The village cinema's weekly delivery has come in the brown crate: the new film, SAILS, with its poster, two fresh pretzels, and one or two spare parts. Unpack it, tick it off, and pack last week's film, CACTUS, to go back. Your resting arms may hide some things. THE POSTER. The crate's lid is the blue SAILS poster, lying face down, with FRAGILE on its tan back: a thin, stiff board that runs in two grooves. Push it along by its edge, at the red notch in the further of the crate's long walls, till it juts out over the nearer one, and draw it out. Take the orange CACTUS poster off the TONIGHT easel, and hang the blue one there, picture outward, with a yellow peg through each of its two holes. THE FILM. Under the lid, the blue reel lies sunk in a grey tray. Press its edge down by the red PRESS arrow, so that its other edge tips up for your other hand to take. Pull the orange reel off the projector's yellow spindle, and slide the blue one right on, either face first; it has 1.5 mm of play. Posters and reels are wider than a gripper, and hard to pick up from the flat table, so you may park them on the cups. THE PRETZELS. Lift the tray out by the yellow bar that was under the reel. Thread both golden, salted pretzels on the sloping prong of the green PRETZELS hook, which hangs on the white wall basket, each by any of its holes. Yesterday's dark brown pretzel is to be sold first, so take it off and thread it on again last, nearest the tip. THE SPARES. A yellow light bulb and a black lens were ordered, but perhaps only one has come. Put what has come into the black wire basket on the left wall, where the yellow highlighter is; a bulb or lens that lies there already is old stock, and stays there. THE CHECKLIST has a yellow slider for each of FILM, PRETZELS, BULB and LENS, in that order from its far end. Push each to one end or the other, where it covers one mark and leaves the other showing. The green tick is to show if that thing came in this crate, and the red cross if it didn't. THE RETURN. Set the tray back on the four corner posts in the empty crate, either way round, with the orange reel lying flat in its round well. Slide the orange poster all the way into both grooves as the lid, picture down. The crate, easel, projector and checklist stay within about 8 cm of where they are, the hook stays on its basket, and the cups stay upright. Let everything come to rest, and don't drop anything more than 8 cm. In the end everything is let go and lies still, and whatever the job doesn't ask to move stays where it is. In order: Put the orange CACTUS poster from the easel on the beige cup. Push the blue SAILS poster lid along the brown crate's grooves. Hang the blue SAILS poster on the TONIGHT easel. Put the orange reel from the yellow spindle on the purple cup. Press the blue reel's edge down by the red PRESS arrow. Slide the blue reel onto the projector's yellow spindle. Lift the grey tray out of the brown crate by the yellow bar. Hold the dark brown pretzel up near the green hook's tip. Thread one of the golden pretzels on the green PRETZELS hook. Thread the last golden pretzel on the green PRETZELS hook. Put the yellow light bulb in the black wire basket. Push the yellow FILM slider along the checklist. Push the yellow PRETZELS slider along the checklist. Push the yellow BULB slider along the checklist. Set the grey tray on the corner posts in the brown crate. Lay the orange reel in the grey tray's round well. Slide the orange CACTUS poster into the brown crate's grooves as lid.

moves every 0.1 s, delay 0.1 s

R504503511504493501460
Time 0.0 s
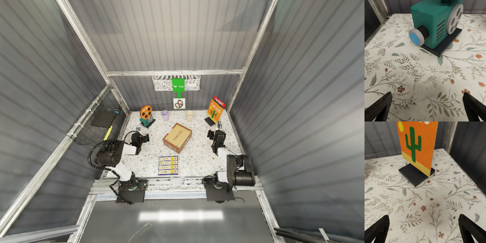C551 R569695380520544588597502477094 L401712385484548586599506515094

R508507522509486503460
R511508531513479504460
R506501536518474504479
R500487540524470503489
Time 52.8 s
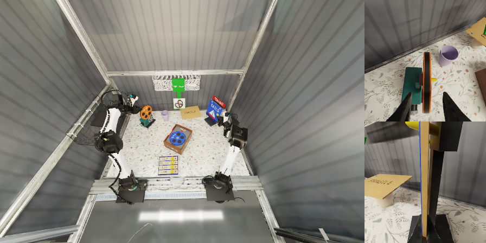C551 R578691422447499585585508553004 L404660420545562565586492449040

R505502501
R505502501
R504502501
R503502501
R501501501
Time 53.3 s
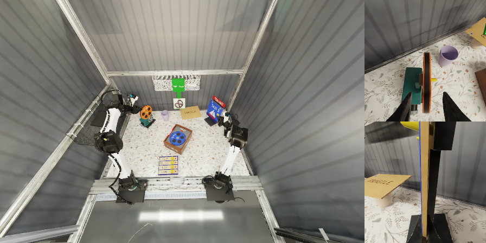C551 R579692422448500585585509552004 L404660420545562565586492449040

hold
hold
hold
hold
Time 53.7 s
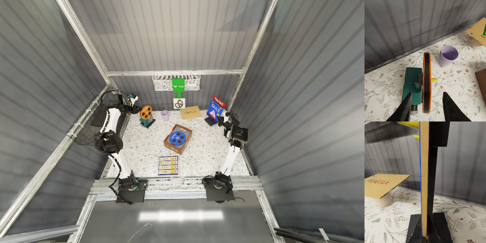C551 R580692422449501586585510551004 L404660420545562565586492449040

hold
R499499500500499499525 L500501500
R499499500500499499525 L500500501
R501497489502497499518 L500500500
R503497478502495498500
R508498470502495498500
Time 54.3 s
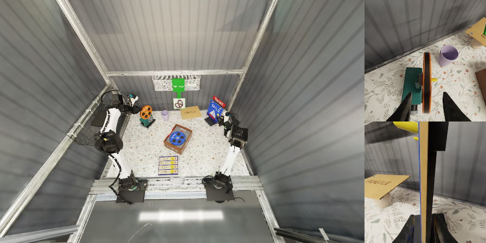C551 R580692422448500585585509552027 L404660420545562565586492449040

R510498466501496498500
R512499465498500499500
R512501464494503500500
R493498467489503499500
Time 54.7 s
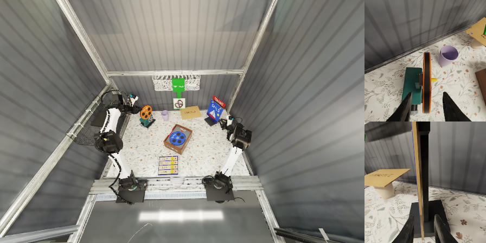C551 R586696413449503586586513550027 L404660420545562565586492449040

R474497471484501499500
R466496478484500499500
R458500481482500500500
R458509479478501501500
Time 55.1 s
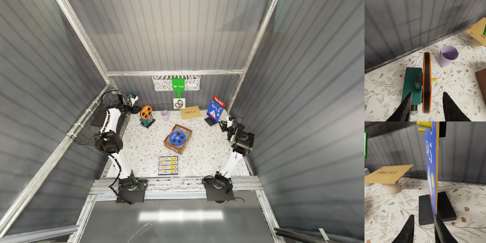C551 R579691405451514586587518546027 L404660420545562565586492449040

R463515478477502502500
R463512477476503501473
R462511476476503501473
R464512475477503502490
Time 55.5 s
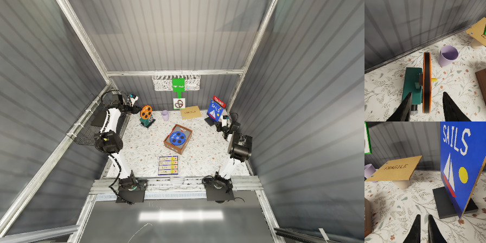C551 R567691401452530582587528540000 L404660420545562565586492449040

R463513474477503502500
R463514473475503502500
R466514474476503502500
R465511473476503501500
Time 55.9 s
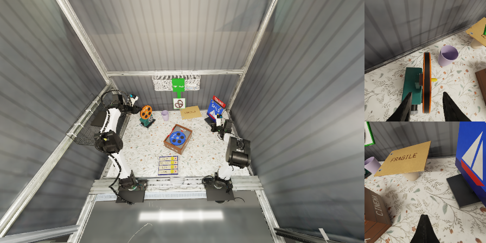C551 R554691396452545575587536534000 L404660420545562565586492449040

R465508474477504499500
R469503478480504498500
R468498479483503495500
R468498479483503492500
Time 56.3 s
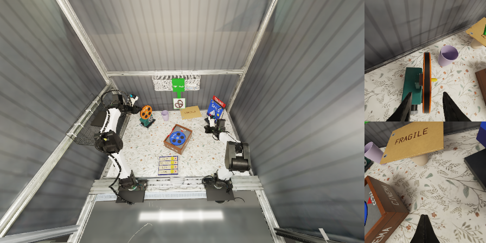C551 R542693390454560565588540525000 L404660420545562565586492449040

R468498478484502491500
R467497477486501487500
R469498477488501484500
R475498480490501484500
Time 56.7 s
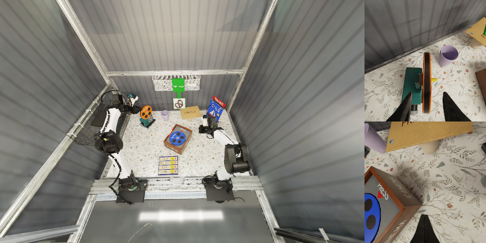C551 R529692385460573555592533523000 L404660420545562565586492449040

R476497480491500482500
R476498479491500480500
R483502482492500483500
R480507480490500481500
